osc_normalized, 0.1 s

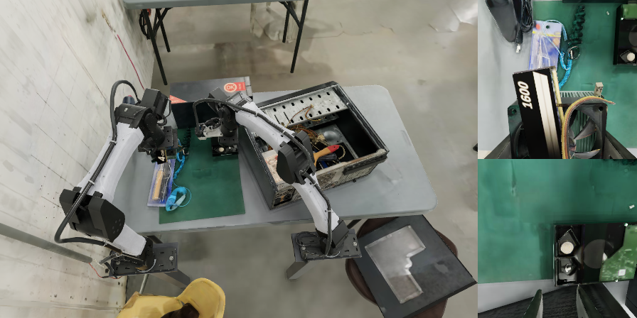R 391 21 106, 10 21 -97, 99 3 11, 28. L 319 222 219, 30 2 -95, 5 -100 -1, 75. Camera -187 -2 979, 50 -3 -87, -7 -100 -1

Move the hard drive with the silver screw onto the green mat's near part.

[-0.001, 0.000, -0.002, 0.000, 0.000, 0.000, 0.39, 0.000, 0.000, 0.000, 0.000, 0.000, 0.000, -0.48]
